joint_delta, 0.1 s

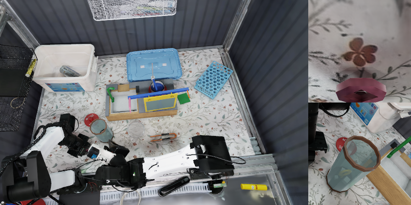R joints 93 102 67 -8 55 6, 122 136 175, 80 45 -40, 60 -65 46, 30. L joints 4 79 34 -55 14 -56, 146 272 15, -15 -26 -96, 87 -49 0, 14. Camera -91 -49 923, 46 -3 -89, -10 -99 -2

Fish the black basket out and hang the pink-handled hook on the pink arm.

R511497478564530477500 L499477526425496505486
